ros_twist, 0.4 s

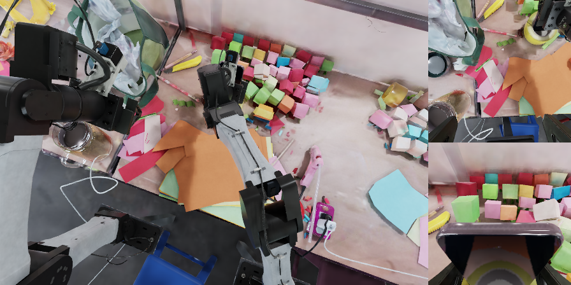R 530 85 118, 82 3 -57, 4 -100 1, 77. L 275 266 304, 42 -3 -91, -4 -100 2, 92. Camera 144 1 768, 26 9 -96, 34 -94 0

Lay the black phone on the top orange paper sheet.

right_twist: {linear: {x: 0.018, y: 0.000, z: 0.112}, angular: {x: 0.02, y: 0.08, z: 0.01}}
right_gripper: {position: 0.060}
left_twist: {linear: {x: 0.000, y: 0.000, z: 0.000}, angular: {x: 0.00, y: 0.00, z: 0.00}}
left_gripper: {position: 0.092}
